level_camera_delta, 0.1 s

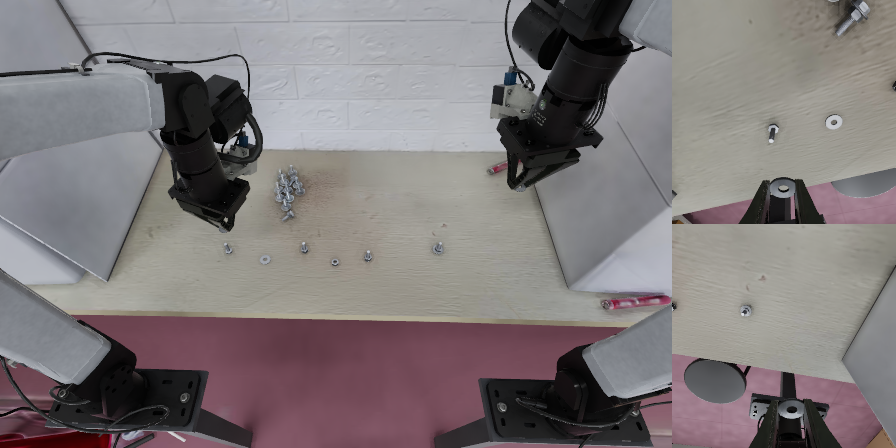R 255 363 338, 1 100 -1, 98 -1 20, 19. L -195 463 341, -2 100 0, 93 2 -37, 19. Camera 556, -1 81 59, 100 2 0

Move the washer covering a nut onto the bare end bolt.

R500500500500500500495 L490506505504499501495
